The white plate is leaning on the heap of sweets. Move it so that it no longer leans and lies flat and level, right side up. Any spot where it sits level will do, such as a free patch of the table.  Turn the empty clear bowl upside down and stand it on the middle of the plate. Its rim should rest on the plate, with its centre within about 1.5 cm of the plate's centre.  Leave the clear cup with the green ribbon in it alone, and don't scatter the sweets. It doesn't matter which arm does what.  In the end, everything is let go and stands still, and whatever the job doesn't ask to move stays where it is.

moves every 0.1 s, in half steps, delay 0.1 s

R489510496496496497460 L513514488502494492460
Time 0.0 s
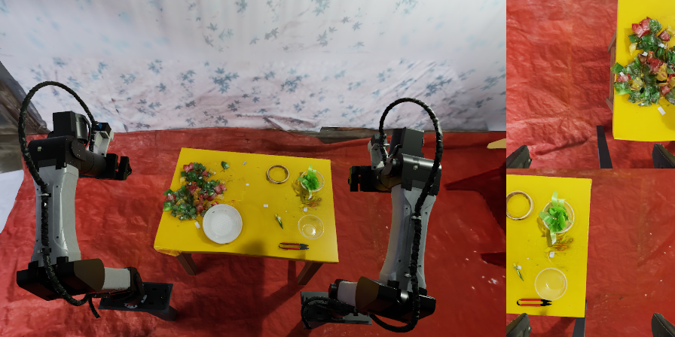C557 R577670347502589546600499497093 L399673355502591542600500496093

R476520489495492493460 L527526477504490482460
R465532482492488490461 L545538462507484477460
R457532479494488489482 L556532459512482472468
R459528479499490487490 L564532460517480469477
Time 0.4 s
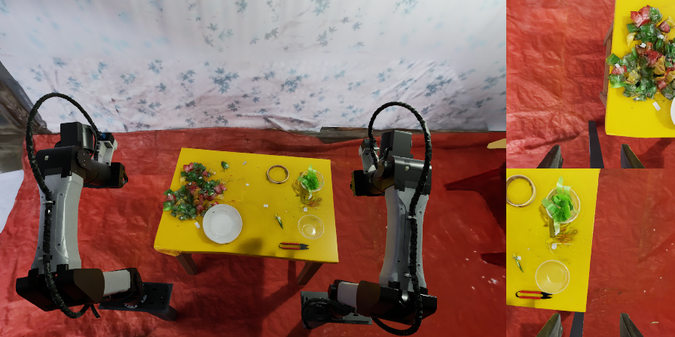C557 R571676344501592540600496505037 L403681349506592540600493502030

R461528482499490485500 L562534466517478467492
R463530482499492485500 L561538470515478466500
R464532484499492485500 L561536474515476466500
R466534485499494487500 L561536474514476464500
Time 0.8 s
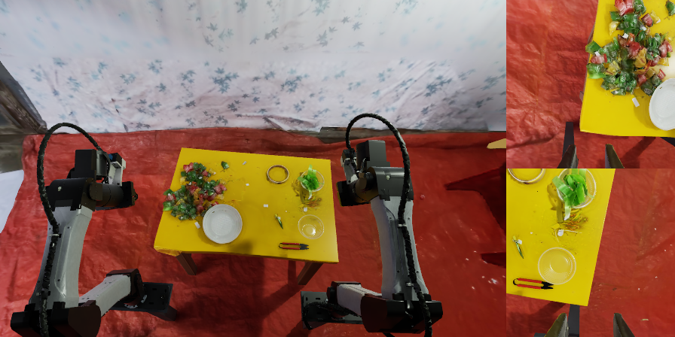C557 R564683340504593536598490514036 L413690340514589544597480510023

R468534487499494487500 L561536474514474464500
R468534487499494487500 L559536473514474464500
R466536487499494487500 L558538475514474464500
R466538487499494487500 L556540477511470466500
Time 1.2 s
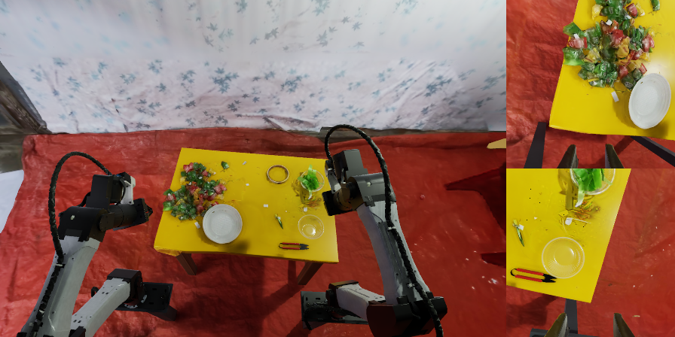C557 R557690337507595532596485523036 L423699333524584549592465516023

R468536487499494487500 L553540480511468466500
R470538488501494488500 L550538484511466466500
R469540490501494488500 L546540487511462466500
R469542490499494487500 L545540489511460466500
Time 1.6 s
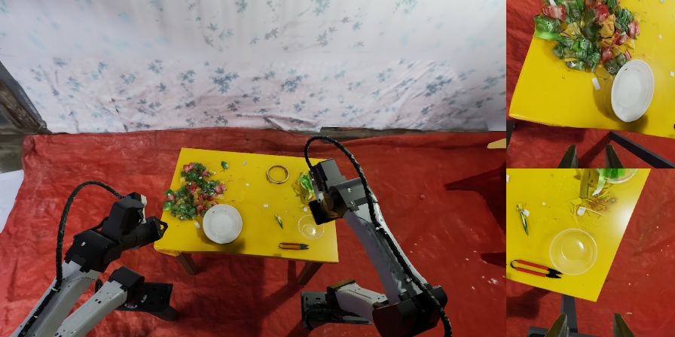C557 R550698334511595529593480531036 L433709325532579552585452520023

R471542492499494487500 L544538493512458464500
R473546494499494487500 L543538499512454464500
R473552492497494487500 L540536502514452462500
R475552495497494487500 L543538509514452460500
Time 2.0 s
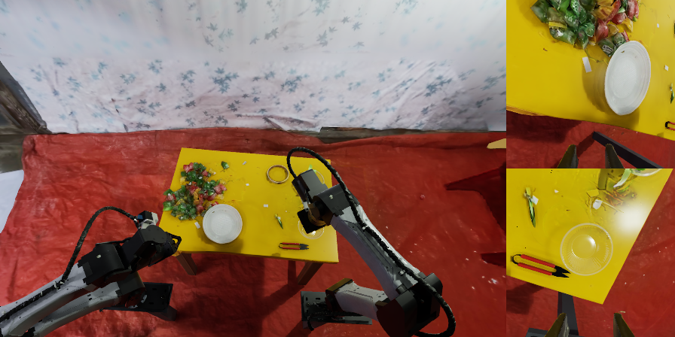C557 R545706331514595526589476538036 L442720319537574556578442525023

R476554497497492487500 L544538513515452458500
R480554498497492487500 L545538518513452458500
R488536499500496490500 L535516520512462464500
R491536502498494489500 L533506527512466464500
